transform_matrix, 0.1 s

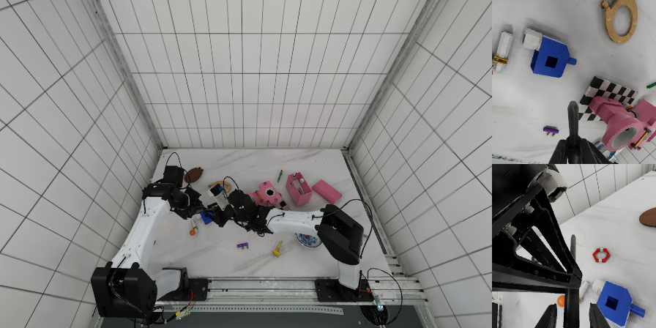R 247 209 166, 29 88 -37, 84 -42 -34, 29. L 258 242 174, 30 -35 -89, 76 -48 44, 11. Camera -119 57 882, 64 1 -76, 0 -100 0
right matrix: 0.456 0.843 0.286 0.247 0.217 -0.417 0.882 0.209 0.863 -0.340 -0.373 0.166; gripper: 0.029
left matrix: 0.580 0.757 0.301 0.258 0.806 -0.481 -0.345 0.242 -0.117 0.443 -0.889 0.174; gripper: 0.011

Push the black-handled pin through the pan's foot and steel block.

right matrix: 0.460 0.840 0.288 0.247 0.211 -0.419 0.883 0.210 0.862 -0.346 -0.370 0.168; gripper: 0.028
left matrix: 0.582 0.756 0.300 0.257 0.805 -0.483 -0.345 0.242 -0.116 0.442 -0.889 0.174; gripper: 0.000
